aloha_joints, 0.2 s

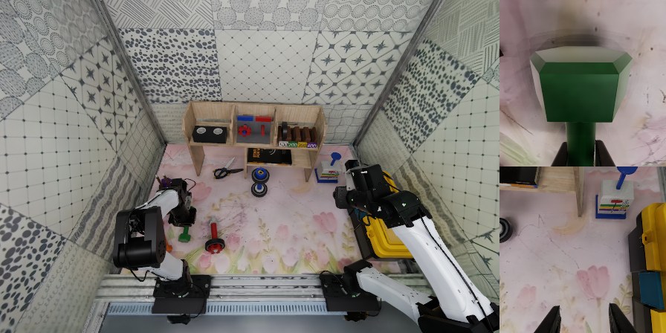R joints 19 54 69 -67 12 15, 238 -255 275, 61 0 -79, 1 -100 1, 42. L joints 6 87 45 -47 -1 6, 234 334 26, 0 1 -100, 0 -100 -1, 22. Camera -122 72 881, 62 -1 -78, 0 -100 1
[0.110, 1.524, 0.793, -0.825, -0.015, 0.105, 0.24, 0.339, 0.951, 1.197, -1.175, 0.212, 0.268, 0.46]

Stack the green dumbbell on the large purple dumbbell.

[0.109, 1.536, 0.803, -0.824, -0.015, 0.103, 0.00, 0.339, 0.951, 1.197, -1.175, 0.212, 0.268, 0.47]
